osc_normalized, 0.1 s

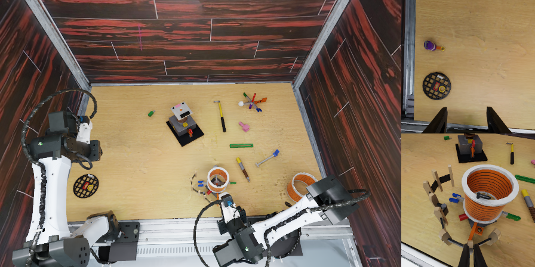R 71 -103 111, 81 31 -50, 37 -93 1, 5. L 231 343 230, 37 3 -93, 7 -100 -1, 46. Camera -108 -8 936, 50 -3 -86, -3 -100 1

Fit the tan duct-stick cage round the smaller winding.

[-0.003, -0.003, -0.002, 0.000, 0.000, 0.000, 1.00, 0.000, 0.000, 0.000, 0.000, 0.000, 0.000, -0.02]
